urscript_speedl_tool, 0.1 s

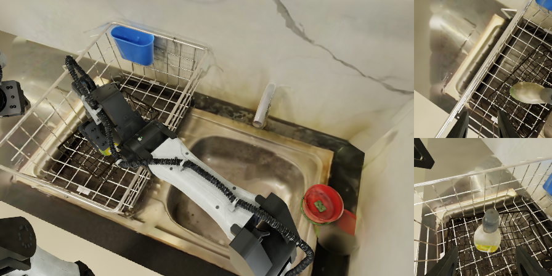R -257 526 372, -66 49 57, 66 0 75, 65. L -427 489 381, -10 85 52, 98 0 19, 34. Camera 948, 0 86 52, 100 0 0

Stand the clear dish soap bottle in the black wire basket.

speedl(in_tool([-0.005, -0.008, 0.005, 0.00, 0.00, 0.00]), a=5) # right
rq_move(75) # right
speedl(in_tool([0.000, 0.000, 0.000, 0.00, 0.00, 0.00]), a=5) # left
rq_move(164) # left
